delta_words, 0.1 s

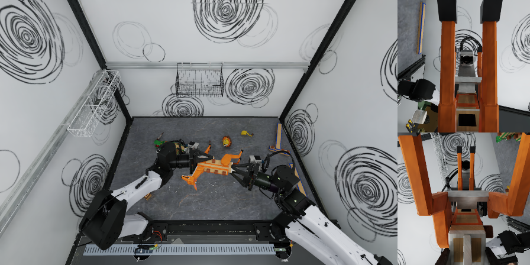R 148 613 309, -90 8 43, -2 98 -22, 30. L 52 623 358, 100 4 5, 3 -97 22, 32. Camera 886, 0 77 64, 100 -1 0

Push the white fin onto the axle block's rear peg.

R up 2 tipaway 0 close 12 L up 3 away 1 tipaway 1 close 14
